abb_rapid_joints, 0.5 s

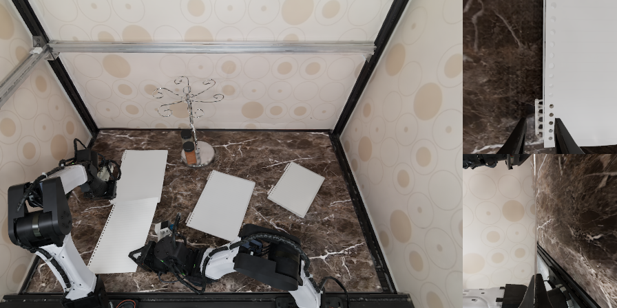R joints 76 117 57 41 0 91, 136 220 99, 23 92 -32, -10 -30 -95, 1. L joints 14 110 70 -36 4 12, 385 389 22, 24 0 -97, 2 -100 1, 32. Camera -124 -57 886, 64 -2 -77, -1 -100 1
T_ROB_R: MoveAbsJ [75.8,117.0,57.1,40.8,-0.2,91.0], vmax, fine, tool0;
T_ROB_R: g_MoveTo 0.7;
T_ROB_L: MoveAbsJ [13.9,109.9,69.8,-36.0,3.6,12.2], vmax, fine, tool0;
T_ROB_L: g_MoveTo 31.8;

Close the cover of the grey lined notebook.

T_ROB_R: MoveAbsJ [77.9,128.9,67.7,39.5,1.7,91.6], vmax, fine, tool0;
T_ROB_R: g_MoveTo 0.0;
T_ROB_L: MoveAbsJ [14.0,109.6,68.1,-34.6,3.7,12.5], vmax, fine, tool0;
T_ROB_L: g_MoveTo 31.7;
